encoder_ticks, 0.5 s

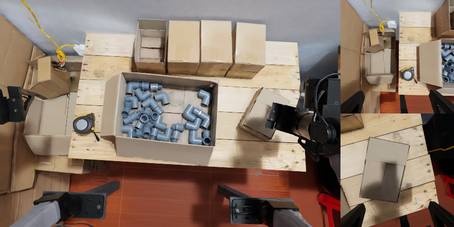R joints 1 75 67 -64 10 15, 275 -331 147, 28 -15 -95, -28 -96 7, 91. L joints 11 76 100 -83 6 10, 280 351 301, 50 0 -86, 0 -100 0, 92. Camera 154 -2 753, 21 0 -98, 3 -100 0
2055,2905,2806,1320,2158,2219,91,2177,2918,3185,1102,2117,2163,92

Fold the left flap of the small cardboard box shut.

2043,2869,2815,1276,2114,2224,92,2177,2918,3185,1102,2117,2163,92
